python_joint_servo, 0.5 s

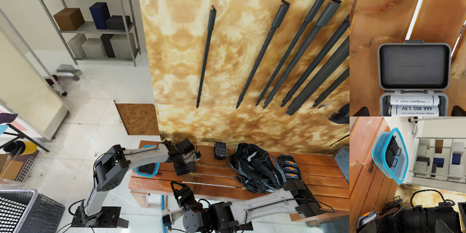R joints 100 48 18 -5 54 -60, 95 -59 152, 71 62 -34, 27 21 94, 63. L joints -58 125 92 -41 4 16, 240 -104 30, 9 -28 -96, -97 -26 -1, 82. Camera -77 -63 846, 64 1 -77, 1 -100 0
right.servo_j([1.743, 0.835, 0.318, -0.089, 0.938, -1.054])
right.gripper.move(0.063)
left.servo_j([-1.017, 2.175, 1.610, -0.720, 0.077, 0.276])
left.gripper.move(0.082)

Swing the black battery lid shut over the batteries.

left.servo_j([-1.019, 2.182, 1.595, -0.725, 0.078, 0.274])
left.gripper.move(0.057)
